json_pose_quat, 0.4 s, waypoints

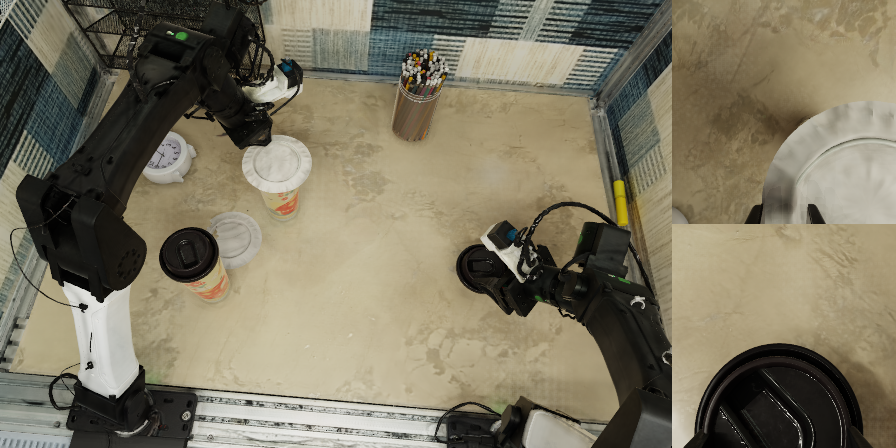R 269 -273 84, 44 52 -74, 78 -62 3, 65. L 438 137 192, 21 -26 -94, -77 -64 0, 22. Camera -19 -21 834, 43 3 -90, 8 -100 1
{"right": {"position": [0.269, -0.273, 0.084], "rotation": [0.146, -0.836, -0.411, -0.333], "gripper": 0.065}, "left": {"position": [0.438, 0.137, 0.192], "rotation": [0.074, 0.892, -0.420, 0.151], "gripper": 0.022}}

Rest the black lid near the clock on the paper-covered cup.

{"right": {"position": [0.287, -0.217, 0.122], "rotation": [0.189, -0.840, -0.419, -0.290], "gripper": 0.050}, "left": {"position": [0.440, 0.140, 0.226], "rotation": [0.071, 0.894, -0.413, 0.160]}}
